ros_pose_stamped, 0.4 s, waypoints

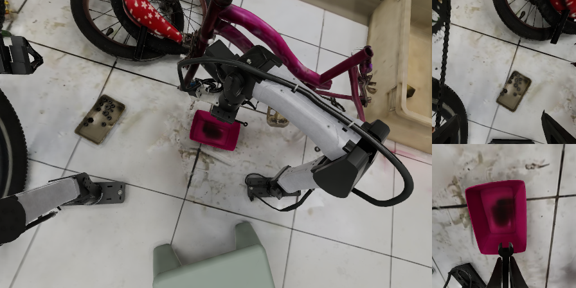R 222 -98 162, 1 9 -100, 92 -38 -3, 7. L 272 355 320, 48 0 -87, 1 -100 0, 92. Camera 3 0 721, 22 -14 -97, -3 -99 13
right_pose: {position: {x: 0.2220, y: -0.0980, z: 0.1616}, orientation: {x: -0.831, y: -0.555, z: -0.027, w: 0.034}}
right_gripper: {position: 0.0070}
left_pose: {position: {x: 0.2722, y: 0.3552, z: 0.3200}, orientation: {x: -0.968, y: -0.006, z: -0.250, w: 0.000}}
left_gripper: {position: 0.0918}

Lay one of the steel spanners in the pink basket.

right_pose: {position: {x: 0.2275, y: -0.0669, z: 0.1246}, orientation: {x: -0.805, y: -0.591, z: -0.043, w: 0.038}}
right_gripper: {position: 0.0000}
